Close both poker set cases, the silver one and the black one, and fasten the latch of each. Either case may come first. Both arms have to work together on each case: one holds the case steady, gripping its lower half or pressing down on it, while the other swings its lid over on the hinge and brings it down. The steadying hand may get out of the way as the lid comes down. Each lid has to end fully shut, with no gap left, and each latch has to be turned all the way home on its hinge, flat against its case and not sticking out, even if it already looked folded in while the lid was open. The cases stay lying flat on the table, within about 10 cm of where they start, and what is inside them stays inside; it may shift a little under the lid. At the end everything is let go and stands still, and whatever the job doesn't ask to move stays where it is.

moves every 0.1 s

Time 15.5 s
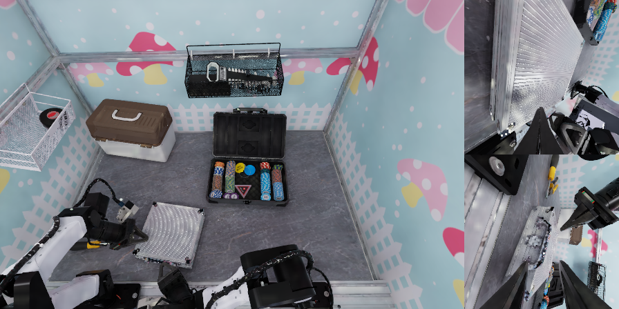C551 R443700299444539574478408532049 L424700322569572506571430512000

R482500506505504501500 L506502510503497498500
R484499507504504501500 L504502508503498498500
R486499507504503501500 L504502507503499498500
R487499505503503500500 L504502506503499498500
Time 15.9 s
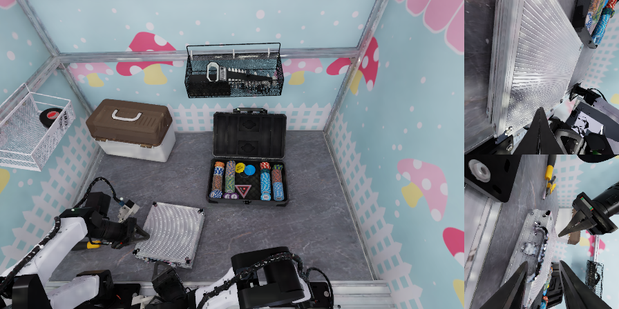C551 R439700301446537576479407530049 L425700323569571508570430514000

R490500504503502500500 L504502505503500498500
R489500503503502500500 L504502505503500498500
R490502504503502499500 L503502504503500498500
R489502504503502500500 L503502504503500498500
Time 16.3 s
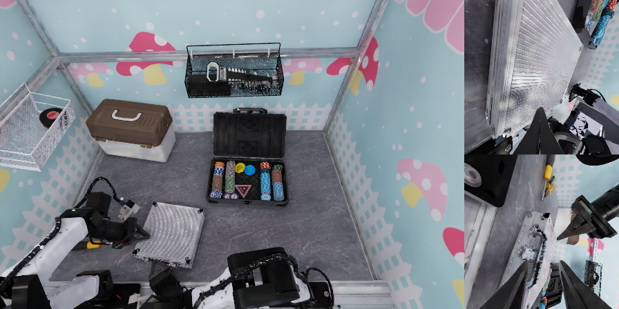C551 R437700302447536577479407529049 L425700323569571508570430514000

R491501504502502500500 L503502504503501498500
R494501502 L503501505503501498500
R495500501 L503501505504501498500
R496501501 L503501505504501498500
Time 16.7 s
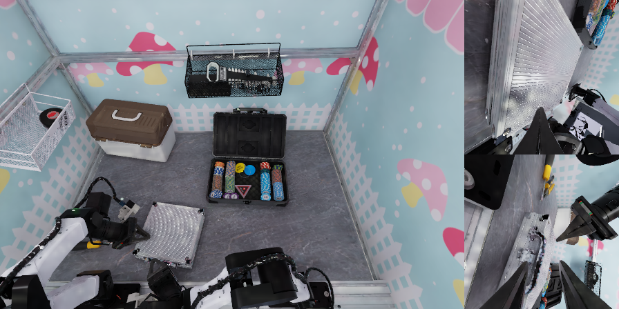C551 R436700303447535577480406529049 L425700323569571508570430515000

R496501501 L503501505503501498500
R496501501 L503501504503501498500
R496501501 L503501504503501498500
R496501501 L503501504503501498500
R496501500 L503501504503501498500
R497502500 L503501504503501498500
R499502501 L502502504503501499500
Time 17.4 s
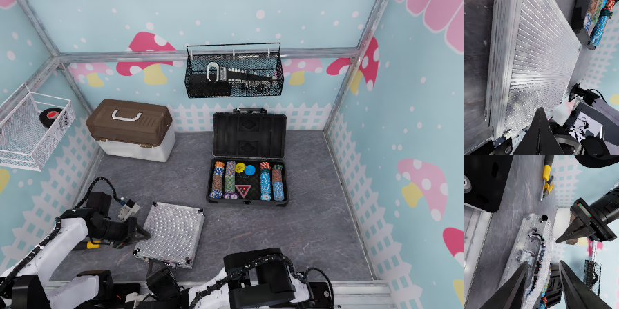C551 R435700303447535578480406528049 L426700323570571509570429513000

L501502503
L501501502
hold
hold
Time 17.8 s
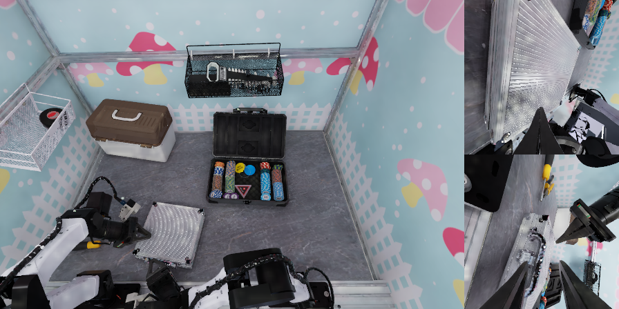C551 R435700303448535578480406528049 L426700324570571510570429512000

hold
hold
hold
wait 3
L500503500
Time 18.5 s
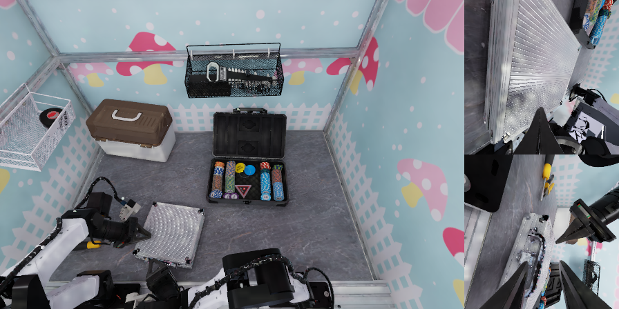C551 R435701303448534578480406528049 L426700324570570510569429512000

R500500501 L500506500
R499500503500501500500 L499512500
R499500505 L498516501
R499500505500502500500 L496517502
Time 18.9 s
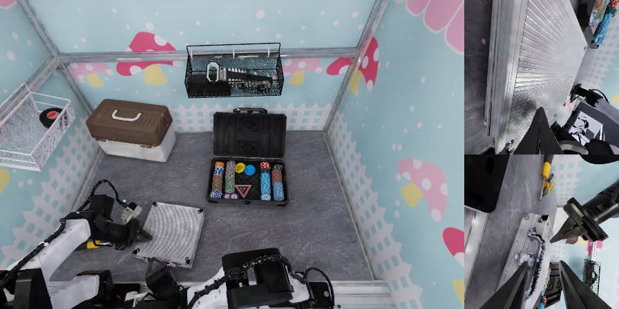C551 R435700304449534579480406528049 L426704323571570508569429513000

R500501505 L495516503
R500501504 L495512504503500500500
R501501505500501499500 L493515502502500503500
R501501506 L491516501501500505500
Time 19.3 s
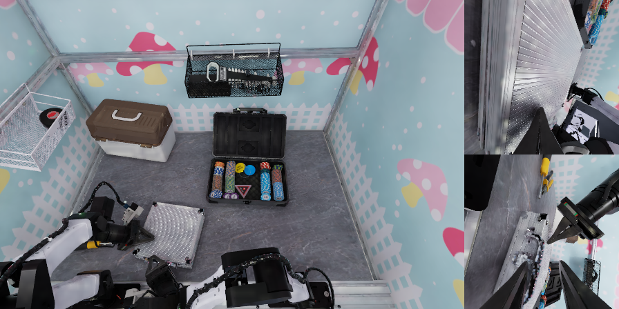C551 R435700305450534579481406528049 L428705324576565509564424512000

R501501507 L490516499501500507500
R501501509500501500500 L489516498500500508500
R502501509 L489516497499500509500
R503502510 L488516497499500510500
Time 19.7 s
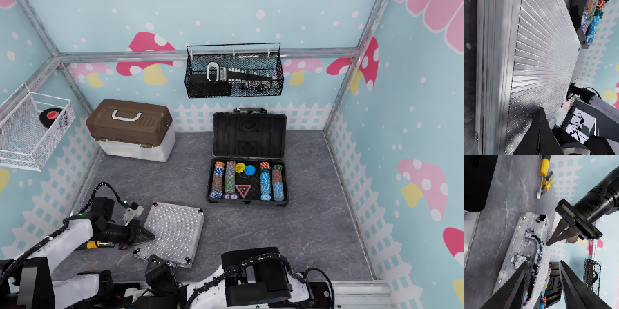C551 R434700306449534579481406528049 L428705324577563510562422510000

R504502512 L488516497498500510500
R505502512 L488516497498500510500
R506502511 L488516497498500510500
R507503511501502498500 L488516497498500510500
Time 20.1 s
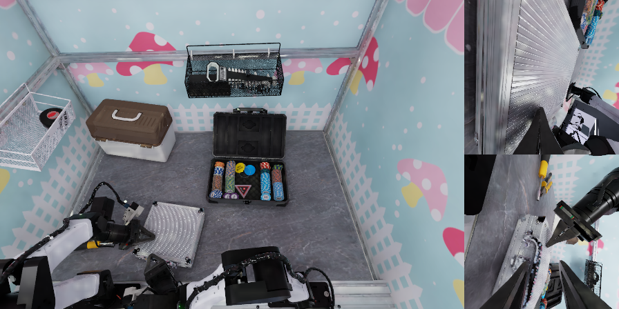C551 R433700306448534578482406529049 L428705325577563510562422510000

R507503511501502498500 L488516496498500510500
R508503511501503498500 L488516496498500510500
R508503510501503498500 L488516496498500510500
R508503510501503498500 L488516496498499510500
R508503510501503498500 L488516496498499510500
R508503510501503498500 L488516496498499510500
R508503510501503498500 L488516496498499510500
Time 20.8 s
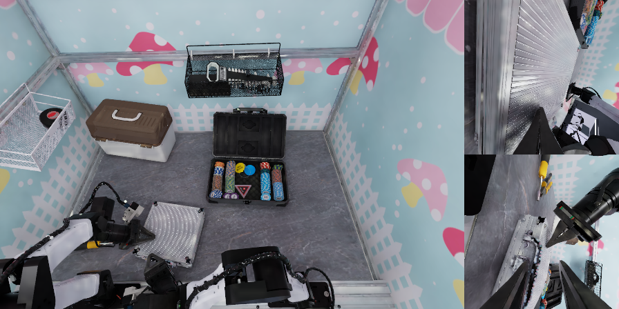C551 R433700307448534578482406529049 L428705325577563511562422510000

R508503510501503498500 L488516496498499510500
R508503508501502498500 L488516495497499510500
R507502506501502498500 L488517494497499510500
R506502505 L488516493496499510500
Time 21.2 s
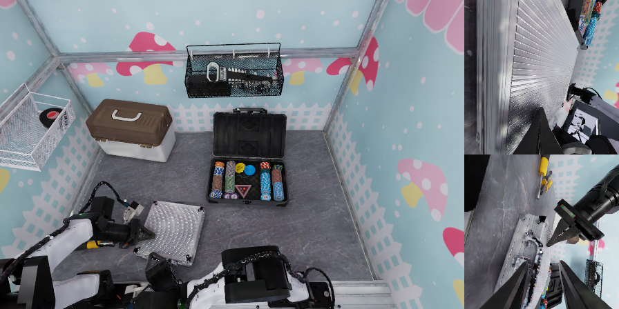C551 R434700308448534578482406529049 L428705326577563512562422508000

R506501505501502498500 L488517492496499510500
R506501505501502498500 L488517492496499510500
R506501505501502498500 L488517492496499510500
R506501505 L488517492496499510500
R506501505501502498500 L488517492496499510500
R506501504 L488517492496499510500
R505501504 L488517492495499510500
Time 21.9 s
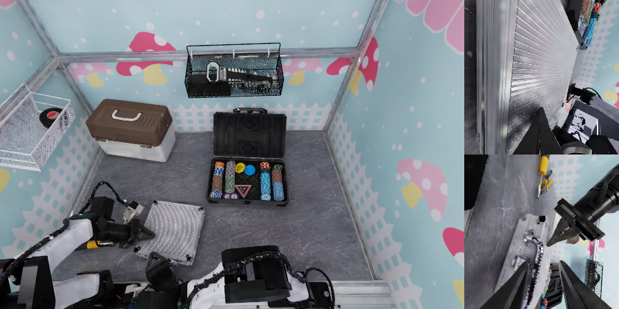C551 R434701308449534579482406529049 L428705326577562512562422508000

R505501503 L488516492495500510500
R505501503 L488516492495500510500
R504501500 L488516492495500511500
R504501497 L488516492495499511500
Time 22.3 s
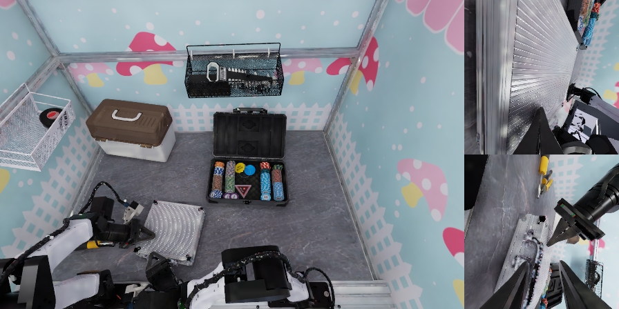C551 R434701308449534579482406529049 L428705326578562512561422508000

R503500489 L489514492495499511500
R502499481 L489511492495499511500
R507492476 L490502492495499511500
R511485471 L491494493495499510500
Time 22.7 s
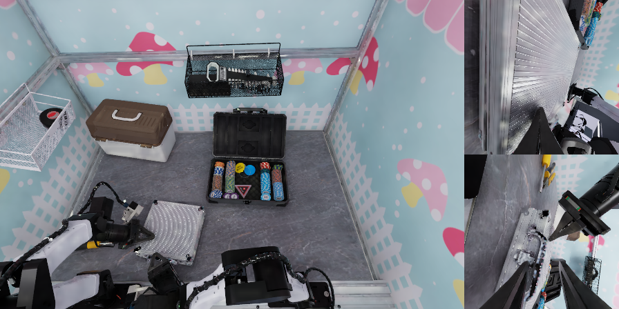C551 R437701307454535582479406528049 L427705325575565512564424509000

R522476473 L492484494495499509500
R530466474499496504500 L496475497496499506500
R535465486498495505500 L500471503498499504500
R534470496497494504500 L503474506499499503500
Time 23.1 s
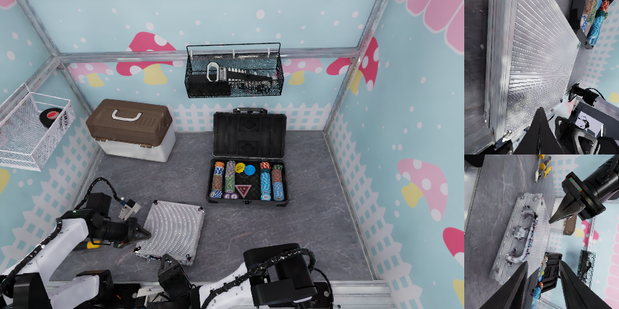C551 R448693305454533582480406527049 L426699324572569510568428511000

R529479500497493502500 L504479507
R526483503497491501500 L507484512499497502500
R524485507496489501500 L509486519500496502500
R522485508496487502500 L511488524501495502500
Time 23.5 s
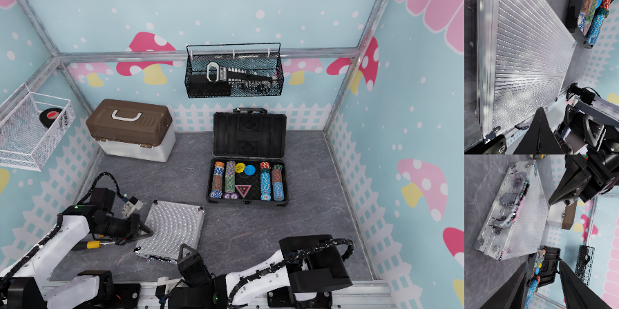C551 R462689312454534582478406526049 L429697325571570507569429514000

R510486501496487503500 L507489525502494501500
R508485500496486503500 L508490529503494501500
R509485501495485503500 L510490532504494502500
R517485506496485502500 L513490536504494502500
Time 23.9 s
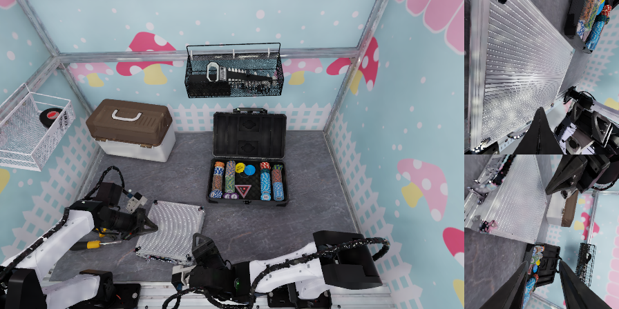C551 R471685319451534580478406527049 L432696330570572507570430518000

R509486500496486503500 L510490533505494501500
R508489499497485501505 L510490534506493501500
R510492501496484499505 L512489535506494501500
R518491506497484499500 L515488538506494501500
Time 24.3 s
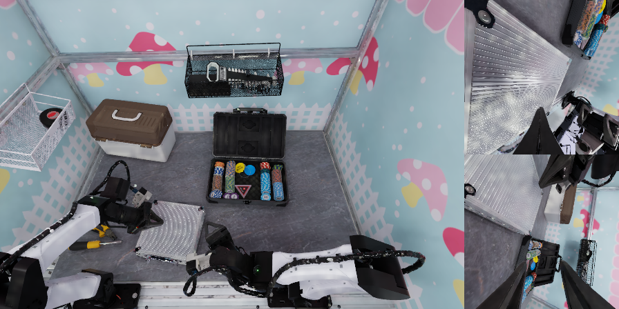C551 R480680326449535579479406528053 L436697336568573510570432521000

R510490500497484500500 L511488535506494501500
R507492499497483499500 L511488535506494501500
R507495502497483498500 L512488535505494501500
R514494508497484499500 L516488539505494501500
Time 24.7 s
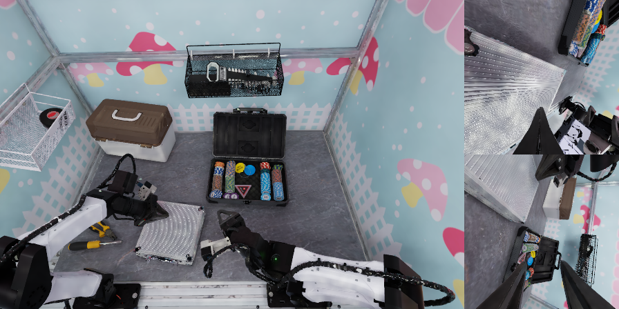C551 R490677334448535578479406528053 L440697342567574512570433524000

R505494499498484500500 L512488533506495501500
R498495500499485500500 L512489533506494501500
R495496505499488501500 L513489534506494501500
R501494517500493502500 L516489538506494501500
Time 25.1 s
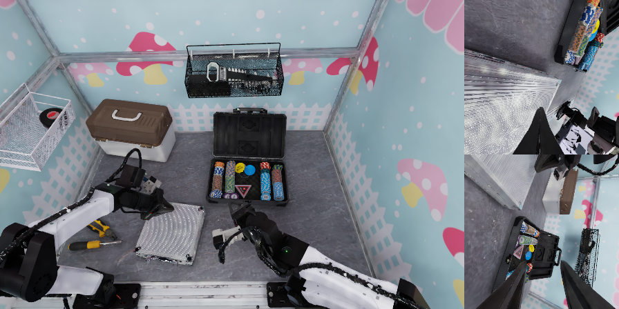C551 R498676341450537578478407530053 L443697348565575514570434526000

R496491511501492503500 L513488533506495500500
R490485513503493505500 L512489531506496500500
R489479519505495507500 L513490530506496500500
R492475528506499508500 L517491532506496500500
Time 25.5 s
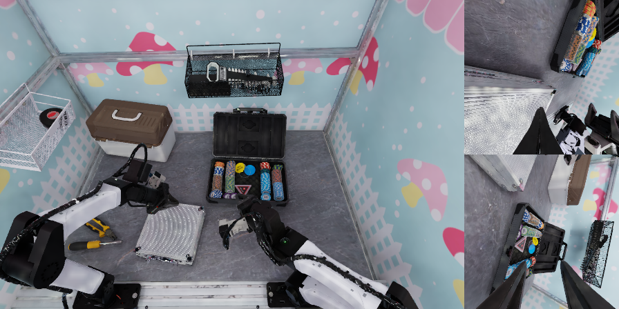C551 R504680349458542581476409534053 L447697354564575515570435528000

R490470523508498509500 L514490528506497499500
R487466524509497510500 L514490528506497499500
R488464528510498510500 L514491528506497499500
R492465536510501510500 L518493529506498499500
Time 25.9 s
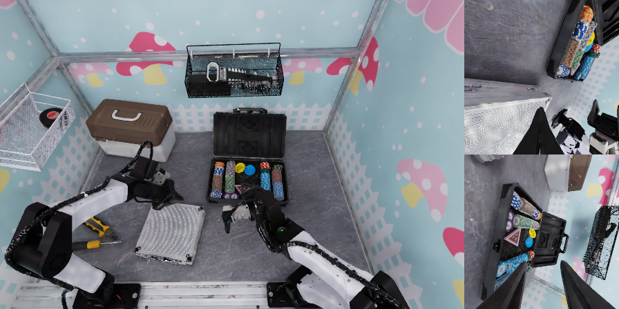C551 R509679360466540585481408535053 L451698358564576516570435529000

R489467527510499509500 L515492525506498499500
R488467527511499509500 L515492526506498499500
R490466531511500508500 L515491528506498499500
R494466539511502508500 L518492530507498499500
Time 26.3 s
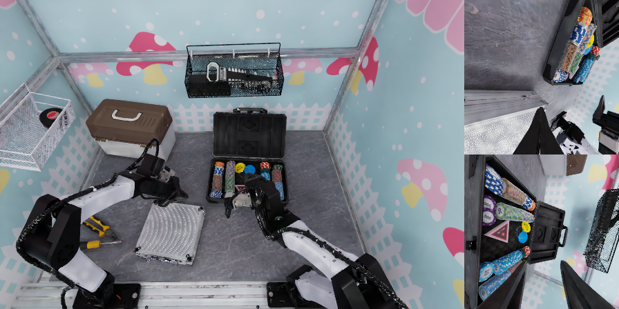C551 R513678370474537589486407534053 L454700362563576516570435529000

R491467530510500508500 L515492526506498499500
R489466531511500507500 L515492525506498499500
R489467534511501507500 L516492527506498499500
R492468543511503507500 L519493530506499499500
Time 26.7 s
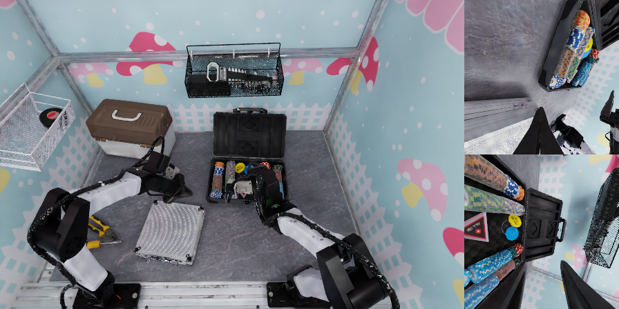C551 R516676381482533592489406532053 L458701366563576516570435529000

R490471532510501506500 L516493526506499499500
R487470533510501506500 L516493525506498499500
R483470536510501506500 L516493525506498499500
R483471545510502506500 L519493528506498499500
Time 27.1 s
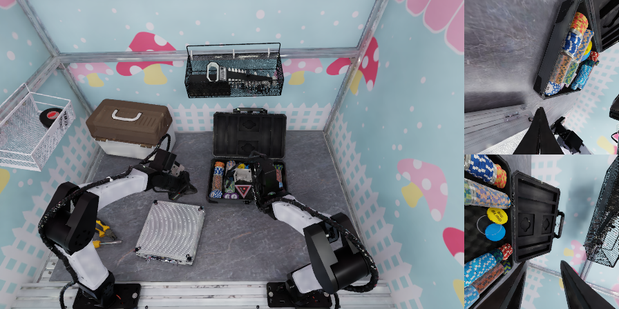C551 R518674392490530595492405530053 L462702369563576516571435528000

R484474535509500506500 L516492526506498499500
R484475534509500506500 L515492525506498498500
R483474537509500506500 L515493524505498498500
R481474545509501506500 L517494526505498499500
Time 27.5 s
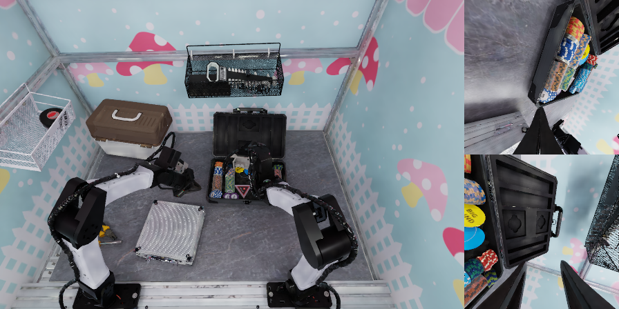C551 R519673404497528596494404528053 L465703373563576517570435528000

R481476535508500506500 L515493523505499499500
R481477534508500505500 L512492520505499499500
R481478537508500505500 L509491517505498499500
R482478545508501505500 L508492516505498499500
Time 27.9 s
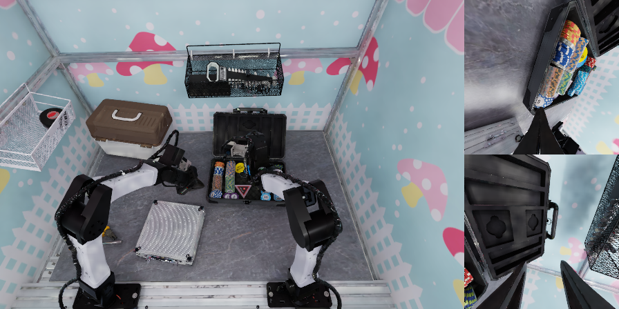C551 R520671416503524597496403524053 L468704376563576517570435528000

R482482534507500505500 L507493515505498499500
R482485533506499504500 L507492515505499499500
R481487536505499504500 L507491515505499499500
R480487539505499504500 L507490515505499499500
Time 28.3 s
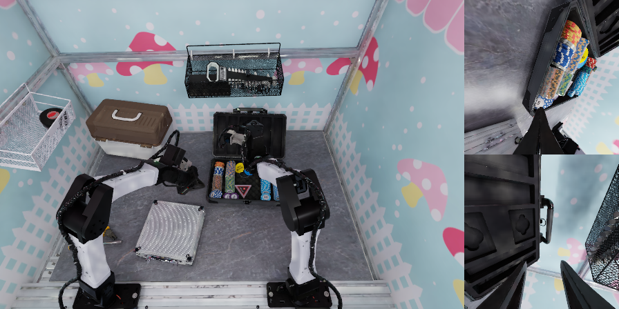C551 R520669428509520597498402521053 L468704376563576517570435528000

R481491538504498504500 L506490514505499499500
R481495533503496503500 L505492513505499499500
R480495529502495503500 L505492512505499499500
R479496524502494503500 L505492512505499499500
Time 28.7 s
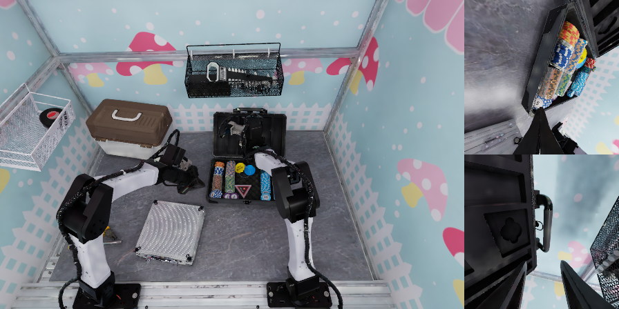C551 R522670439513520597499402520053 L468703376563576517570435528000

R477495520502493503500 L505492512505499499500
R475495517502492503500 L505492512505499499500
R474495515503492503500 L505492512505499499500
R474495513503492503500 L505493511504499499500
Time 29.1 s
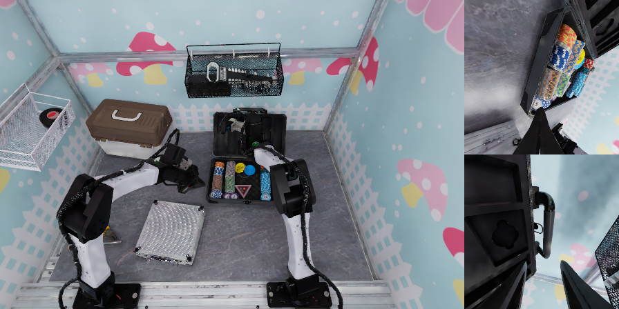C551 R523671444514520597499402520053 L469703378563575519570434527000

R474494510503491503500 L504494509503499499500
R474493510503491503500 L502497505
R474492510503491503500 L501500502
R473492512503491503500 L500500502
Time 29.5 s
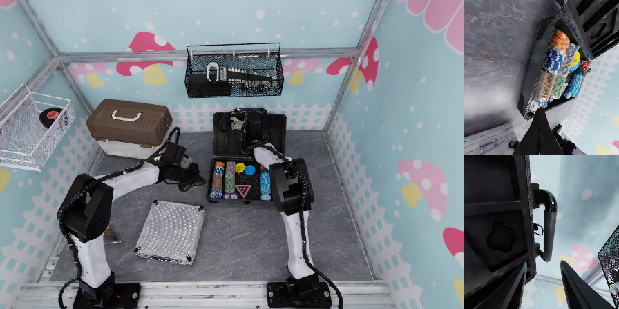C551 R524671447515520597500402520053 L469702379564574520570433526000

R472493510503491503500
R472494507502491503500
R472494504502491503500
R472492503503491503500
